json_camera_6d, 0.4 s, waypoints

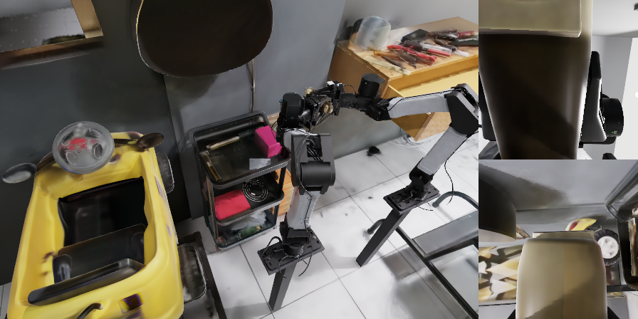R 287 -229 1065, -99 -10 14, 3 71 71, 50. L 300 -198 1020, 81 -43 40, 0 -69 -72, 57. Camera 912, 0 -68 -73
{"right": {"position": [0.287, -0.229, 1.065], "rotation": [0.167, -0.701, 0.693, 0.028, 0.706, 0.708], "gripper": 0.050}, "left": {"position": [0.300, -0.198, 1.020], "rotation": [-0.586, -0.586, 0.560, -0.003, -0.689, -0.725], "gripper": 0.057}}

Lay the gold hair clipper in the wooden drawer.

{"right": {"position": [0.305, -0.234, 1.066], "rotation": [0.164, -0.707, 0.688, 0.020, 0.700, 0.714], "gripper": 0.009}, "left": {"position": [0.273, -0.178, 1.011], "rotation": [-0.588, -0.577, 0.568, 0.010, -0.706, -0.708], "gripper": 0.058}}
